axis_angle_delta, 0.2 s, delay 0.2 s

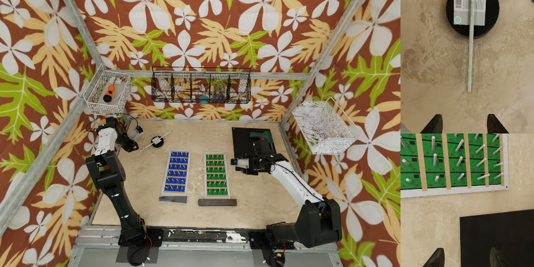R 320 -189 127, 34 37 -87, 94 -5 35, 45. L 452 429 100, 30 -23 -92, -69 -72 -4, 45. Camera -87 33 909, 62 0 -78, 2 -100 1

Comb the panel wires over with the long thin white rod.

right position: 0.4 0.6 -0.7; rotation: -0.52 0.51 0.69 4.8; gripper: 4.4
left position: 0.5 -0.8 -1.5; rotation: 0.04 0.80 -0.60 3.6; gripper: 4.4
